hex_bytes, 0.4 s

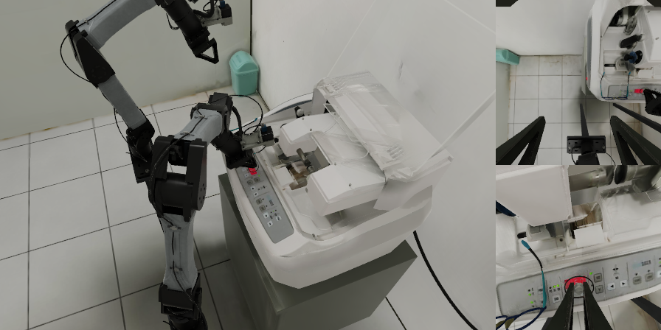R 14 797 673, 57 82 10, 14 2 -99, 14. L -109 601 933, 44 88 16, 35 0 -94, 92. Camera 1704, 0 77 64, 100 0 0

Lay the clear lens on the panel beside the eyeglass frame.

7977E68767F97FF7F9DE0800800800800800800000
